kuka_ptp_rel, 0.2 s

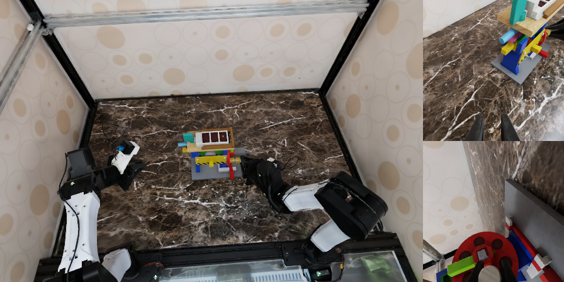R joints 36 91 22 46 12 108, 334 -107 82, 85 35 -39, -44 7 -89, 15. L joints 16 62 47 -40 50 48, 278 253 201, 57 -63 -53, -74 -67 0, 19. Camera -113 46 927, 54 -4 -84, -7 -100 0

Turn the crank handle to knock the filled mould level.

R: PTP_REL {A1 0.00, A2 -1.05, A3 0.26, A4 -1.09, A5 0.31, A6 -0.14}
R: GRIP(13.1)
